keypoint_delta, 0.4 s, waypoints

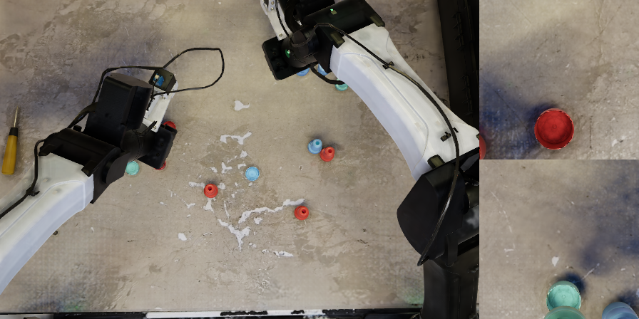R 85 679 334, -15 95 29, 91 1 43, 16. L -139 698 201, 20 90 40, 89 0 -45, 43. Camera 752, 1 98 21, 100 -1 0

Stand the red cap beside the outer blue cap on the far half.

R501501500513500504487500492 L500501499504499499496498504
